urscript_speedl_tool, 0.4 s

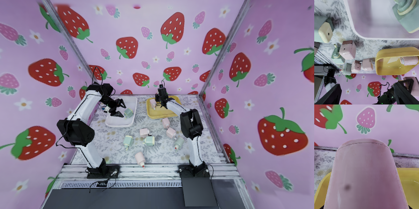R 27 637 632, -15 54 83, 99 7 13, 56. L -258 576 408, 50 86 -1, 1 1 100, 80. Camera 801, 0 77 64, 100 0 0

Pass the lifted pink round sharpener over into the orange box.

speedl(in_tool([0.000, -0.003, 0.000, 0.00, -0.01, -0.01]), a=5) # right
rq_move(212) # right
speedl(in_tool([-0.001, 0.002, 0.002, -0.02, 0.04, -0.01]), a=5) # left
rq_move(26) # left
